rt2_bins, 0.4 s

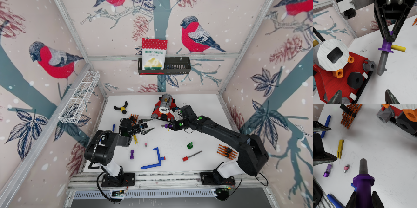R 288 -27 165, 26 66 -71, 45 -73 -52, 18. L 313 94 158, 38 -92 -11, -83 -28 -48, 53. Camera -124 54 897, 64 1 -77, -1 -100 -2

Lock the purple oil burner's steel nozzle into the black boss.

0 131 140 120 174 127 64 242 158 165 113 119 174 164 91
